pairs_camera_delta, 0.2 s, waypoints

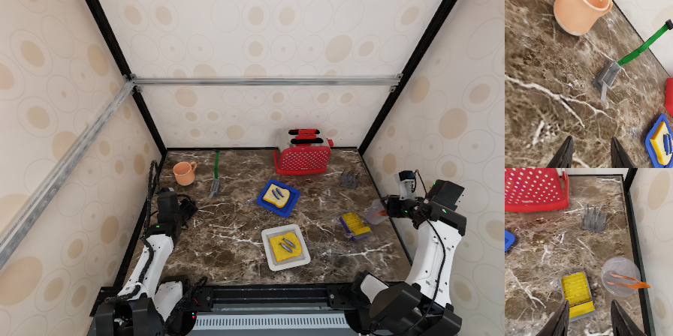R 479 115 736, 0 -9 100, 100 1 0, 39. L -247 148 840, 8 -17 98, 72 -67 -18, 35. Camera 879, 0 -64 -77

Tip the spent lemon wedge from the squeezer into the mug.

R: position x=+0 y=+0 z=+0 rotation rx=+0.1 ry=+0.0 rz=+0.0 grip=+2 | L: position x=-15 y=+5 z=-38 rotation rx=-3.6 ry=-4.8 rz=+23.7 grip=+1
